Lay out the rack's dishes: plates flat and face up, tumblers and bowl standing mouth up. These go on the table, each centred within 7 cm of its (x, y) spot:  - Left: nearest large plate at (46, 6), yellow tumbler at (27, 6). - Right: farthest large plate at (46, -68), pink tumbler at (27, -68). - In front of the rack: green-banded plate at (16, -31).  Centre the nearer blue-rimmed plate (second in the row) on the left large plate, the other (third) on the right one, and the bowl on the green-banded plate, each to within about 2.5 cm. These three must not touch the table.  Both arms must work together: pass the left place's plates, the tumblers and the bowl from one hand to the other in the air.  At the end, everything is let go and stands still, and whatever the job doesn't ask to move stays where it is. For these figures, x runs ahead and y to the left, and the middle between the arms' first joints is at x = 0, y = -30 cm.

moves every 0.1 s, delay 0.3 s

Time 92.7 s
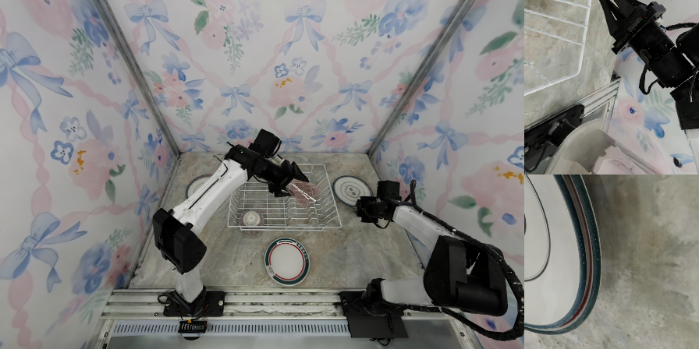C552 R601679344484584552497552415017 L534624338585552491552419526070

R442411472553471524500 L504480498501503491490
R445409467552470521500 L503481499502503492490
R447407462552469518500 L503481499503503492490
R454406461550471513500 L502483499503502493490
R459408460549473508500 L501486499503501495490
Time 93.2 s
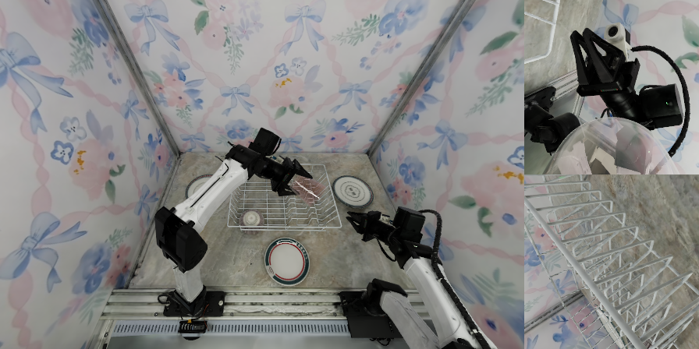C552 R580658328444540573494586449017 L536622338588546487547418532070

R468409469545480503500 L500492498502501498490
R475408477543487500500 L499498498
R484420489536495498500 L498501497
R490428497531499497500 L497504498500500502490
R495442501525502498500 L497507497
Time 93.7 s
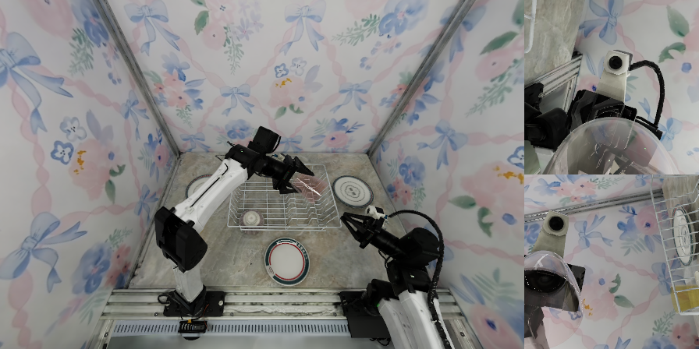C552 R565634317421499561490599489017 L537619338590541486543415530070

R498454501521503499500 L497509497499500503490
R500462498518503499500 L497509497499500503490
R501463496518504499500 L497509497499500503490
R502463496518504499500 L497509497499500503490
R502464495518503499500 L497509497499500503490
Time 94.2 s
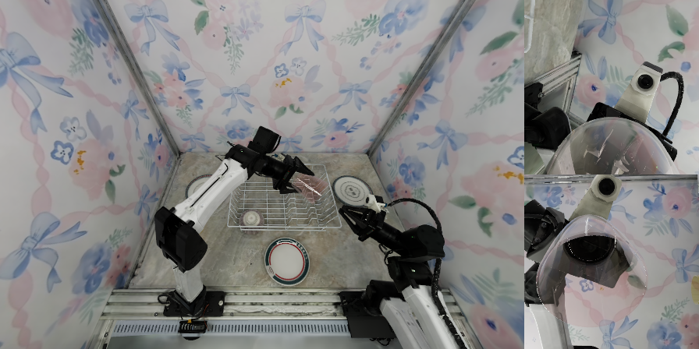C552 R561625318418493557491600500017 L537619338590541486543415530070

R502464495517503500500 L497509497499499503490
R502464495517503500500 L497507498
R502468495515503500500 L498503499
R501476495512502500500 L498497499
R501486496508501500500 L499496500
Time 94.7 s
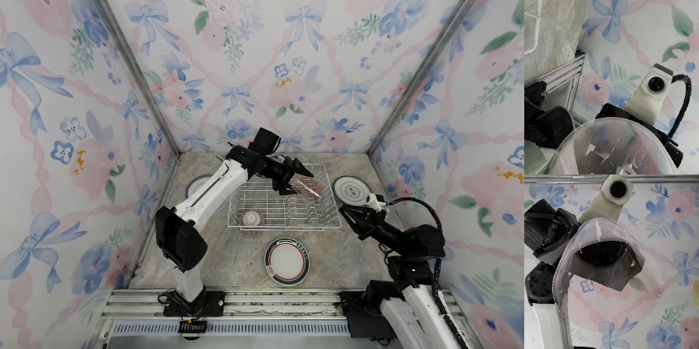C552 R561621318419490557492600505017 L537622337589542485545416531070

R500494498504500500500 L499496499
R500498499 L499496499
L500497499
L500499500
R500502501
